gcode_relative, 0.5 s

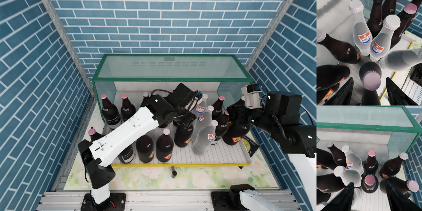R 289 -275 367, 82 9 -56, 11 -99 0, 59. L 293 -81 307, 41 -54 -74, -80 -60 0, 60. Camera -61 61 798, 65 -2 -76, -1 -100 1

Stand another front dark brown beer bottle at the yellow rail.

T1 G91 G1 X0.0 Y0.0 Z0.0 A0.0 B0.0 C0.0 S59.4
T2 G91 G1 X0.2 Y1.0 Z2.1 A-0.2 B-0.2 C-0.2 S0.0
